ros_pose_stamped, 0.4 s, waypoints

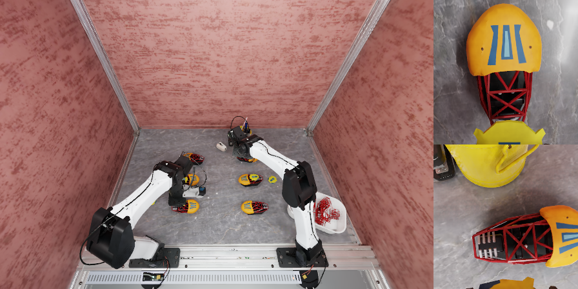R 466 -92 111, 51 -13 -85, -23 -97 1, 46. L 201 212 111, -1 0 -100, -99 -10 1, 40. Camera -113 59 888, 63 -1 -77, 0 -100 1
right_pose: {position: {x: 0.4662, y: -0.0916, z: 0.1114}, orientation: {x: 0.955, y: -0.111, z: 0.273, w: 0.038}}
right_gripper: {position: 0.0463}
left_pose: {position: {x: 0.2010, y: 0.2117, z: 0.1110}, orientation: {x: 0.742, y: -0.670, z: -0.006, w: 0.004}}
left_gripper: {position: 0.0400}

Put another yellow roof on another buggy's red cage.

right_pose: {position: {x: 0.5002, y: -0.1109, z: 0.0908}, orientation: {x: 0.954, y: -0.122, z: 0.272, w: 0.042}}
right_gripper: {position: 0.0430}
left_pose: {position: {x: 0.2000, y: 0.2167, z: 0.0806}, orientation: {x: 0.747, y: -0.665, z: -0.006, w: -0.001}}
left_gripper: {position: 0.0374}
